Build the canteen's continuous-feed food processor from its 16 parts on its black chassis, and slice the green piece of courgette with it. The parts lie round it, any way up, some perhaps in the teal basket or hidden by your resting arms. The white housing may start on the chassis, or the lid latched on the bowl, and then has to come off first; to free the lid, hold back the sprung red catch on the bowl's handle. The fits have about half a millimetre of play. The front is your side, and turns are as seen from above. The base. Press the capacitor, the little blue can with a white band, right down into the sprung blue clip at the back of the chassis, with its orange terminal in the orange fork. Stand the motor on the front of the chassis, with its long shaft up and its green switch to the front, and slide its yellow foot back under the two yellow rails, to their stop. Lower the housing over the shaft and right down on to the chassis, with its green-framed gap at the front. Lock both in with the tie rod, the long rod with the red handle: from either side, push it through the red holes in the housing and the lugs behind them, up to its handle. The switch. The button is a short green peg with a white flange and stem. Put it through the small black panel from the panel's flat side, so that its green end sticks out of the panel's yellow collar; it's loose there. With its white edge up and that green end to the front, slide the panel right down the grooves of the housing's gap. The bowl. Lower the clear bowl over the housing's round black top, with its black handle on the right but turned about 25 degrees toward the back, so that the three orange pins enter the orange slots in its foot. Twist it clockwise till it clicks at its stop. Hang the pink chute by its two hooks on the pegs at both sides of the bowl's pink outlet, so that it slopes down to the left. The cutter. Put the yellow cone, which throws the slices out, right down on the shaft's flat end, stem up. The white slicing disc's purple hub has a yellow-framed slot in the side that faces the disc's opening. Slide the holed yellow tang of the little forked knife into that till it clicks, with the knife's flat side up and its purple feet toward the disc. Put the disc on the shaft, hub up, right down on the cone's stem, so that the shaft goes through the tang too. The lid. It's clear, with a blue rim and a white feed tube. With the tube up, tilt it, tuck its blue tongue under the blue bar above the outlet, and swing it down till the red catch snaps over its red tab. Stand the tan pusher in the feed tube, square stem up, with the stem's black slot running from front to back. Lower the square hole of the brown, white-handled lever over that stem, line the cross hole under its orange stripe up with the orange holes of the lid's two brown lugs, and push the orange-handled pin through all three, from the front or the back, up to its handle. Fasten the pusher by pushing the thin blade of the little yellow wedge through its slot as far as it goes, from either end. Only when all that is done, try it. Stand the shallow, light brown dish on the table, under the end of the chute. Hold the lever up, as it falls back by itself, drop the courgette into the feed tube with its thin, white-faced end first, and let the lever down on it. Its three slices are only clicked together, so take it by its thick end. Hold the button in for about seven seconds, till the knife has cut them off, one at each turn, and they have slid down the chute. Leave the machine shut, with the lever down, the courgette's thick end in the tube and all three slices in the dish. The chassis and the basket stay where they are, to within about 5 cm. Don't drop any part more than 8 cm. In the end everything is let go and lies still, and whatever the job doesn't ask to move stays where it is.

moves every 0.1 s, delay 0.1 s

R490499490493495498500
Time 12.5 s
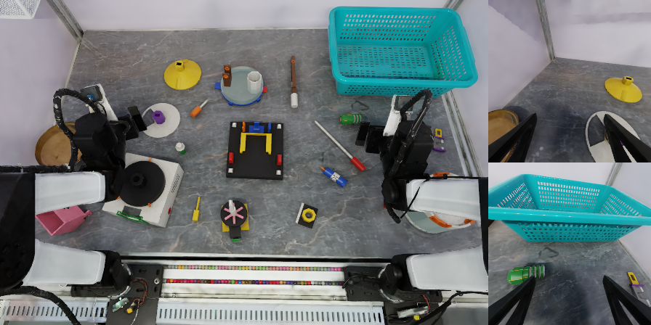C567 R583661346520542589598488484095 L410650353472532591596503529095

R480498480487490496500
R474494472482486495460
R469496468479483494460
R470504465475483493460
R471507464473483493477
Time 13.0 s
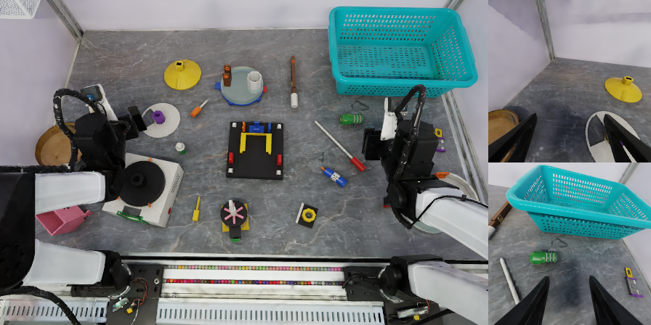C567 R577657339512553584598483497051 L410650353472532591596503529095

R473508462472483493487
R475506461472483492500
R477505461473483492500
R478504461473483492500
R480504462474483493500
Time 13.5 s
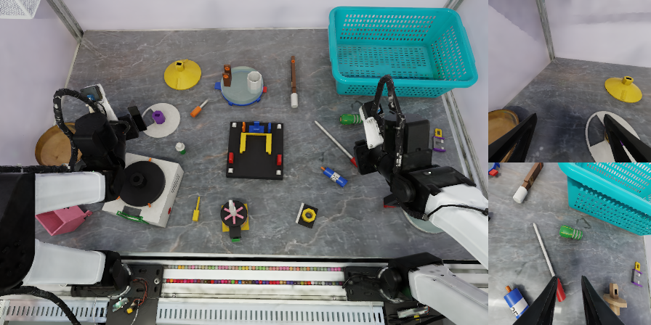C567 R566657328501575566595478524033 L410650353472532591596503529095

R481503463474483493500
R483505464474482493500
R484507465473482493500
R490505473480487495500
R491505475480487495500
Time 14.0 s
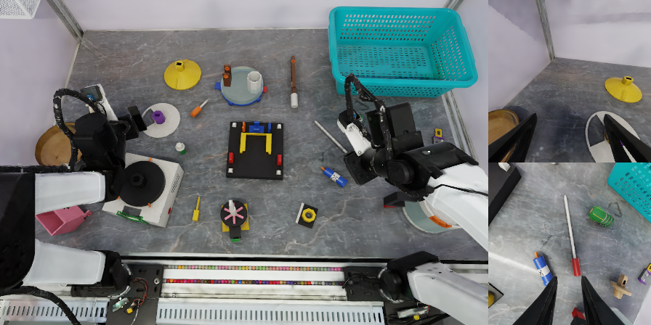C567 R559657319496591542586482548033 L410650353472532591596503529095

R492504476481487495500
R492503480483488496500
R493503481483488496500
R494504482483488496500
R494504483483488496500
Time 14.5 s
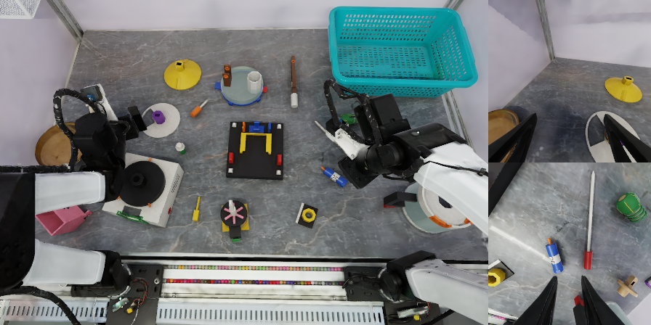C567 R557659314497597524578488561033 L410650353472532591596503529095

R495502485487490498500
R497503485486490498500
R497504486485489497500
R497506487483488496500
R499504487486491497500
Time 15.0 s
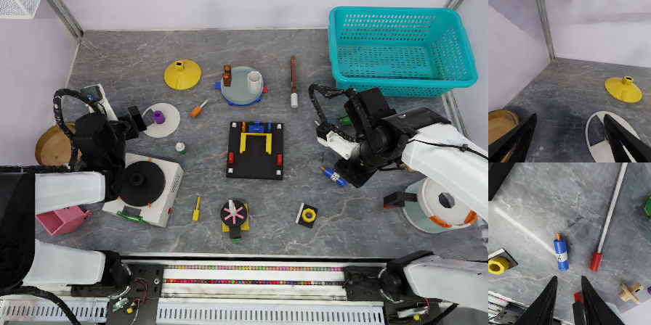C567 R556661312498600509571495570033 L410650353472532591596503529095

R499500487490494499500
R499497488493496500500
R499497490494497500500
R499497491495497500500
R499497491495498500500
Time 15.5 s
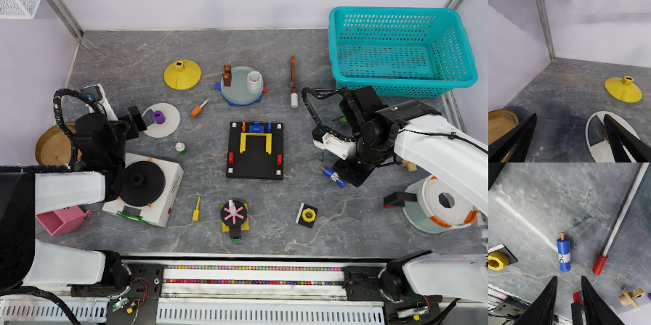C567 R555662312499600503567498574033 L410650353472532591596503529095

R500498492495498500500
R500499494496499500500
R500500496
R500501497
hold
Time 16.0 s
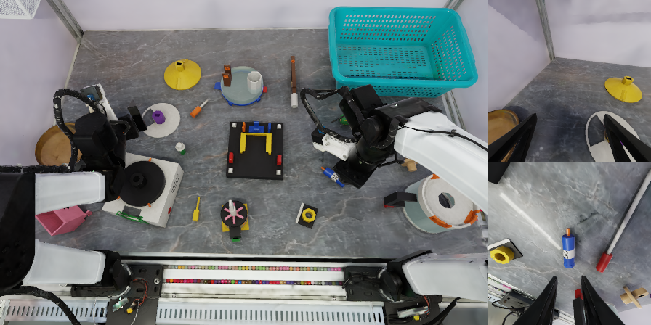C567 R555662310499600499566501575033 L410650353472532591596503529095

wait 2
R500506501501499499500
R500511502
R500517502501498498500
R502521500501498497500
R503522499500499497500
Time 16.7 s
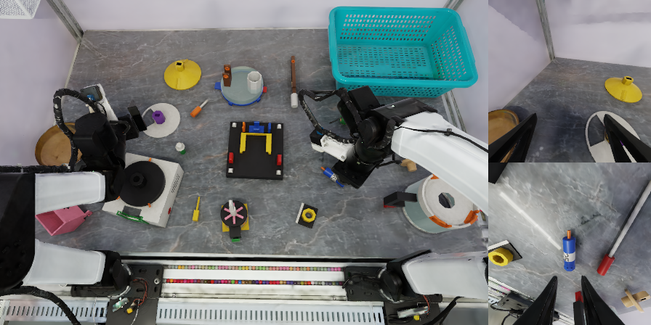C567 R554664310499600499565502576033 L410650353472532591596503529095

R503520500
R504517501
R504513501
R504512500
R504513500
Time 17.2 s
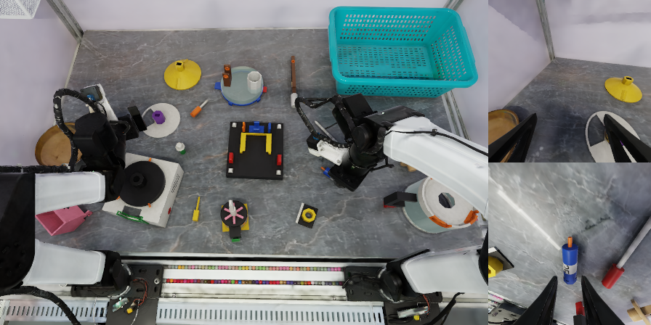C567 R554669310499600498564502577033 L410650353472532591596503529095

R505515498
R505515498
R505512498
R505509499
R505507499
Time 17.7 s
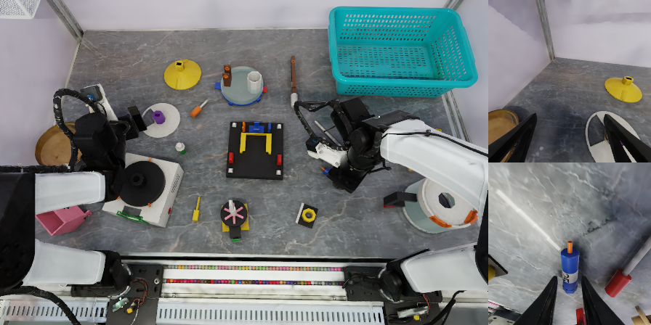C567 R554672310500600498564502577033 L410650353472532591596503529095

R505506498
R505506497
R505506497
R505505497
R503503499
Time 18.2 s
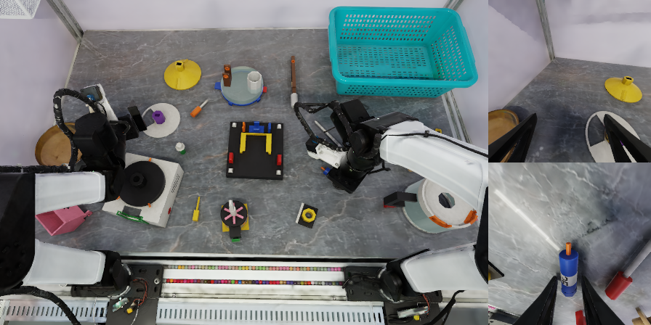C567 R555673310500600499564501577033 L410650353472532591596503529095

R502501500
hold
hold
hold
hold
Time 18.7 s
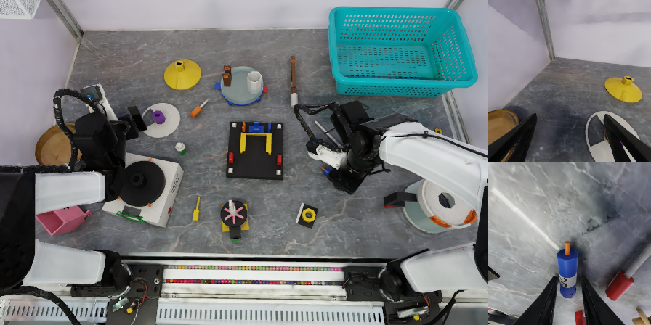C567 R555673310501600499564500577033 L410650353472532591596503529095

R500500500500500500467
R500500499500500500467
R500500500500500500481
R500500500500500500481
R500500499500500500481
R500490499
R500480498
R500470498
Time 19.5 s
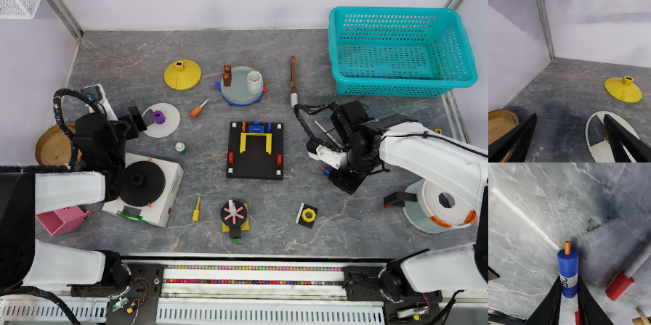C567 R555673310502600499564500577020 L410650353472532591596503529095

R499461501
R498467504
R499478502
R500488499
R499491500
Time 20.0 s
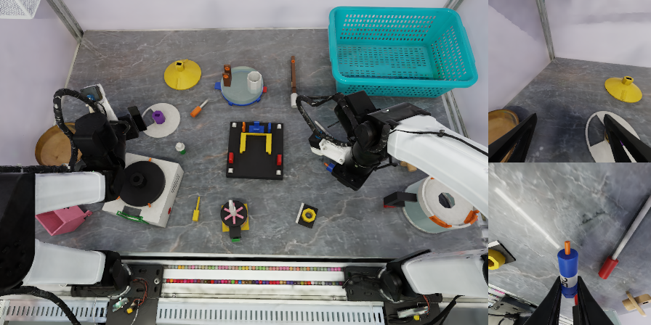C567 R555666310502600498564500577020 L410650353472532591596503529095

R498491503
R498491504
R498491504
R498493504
R499496502
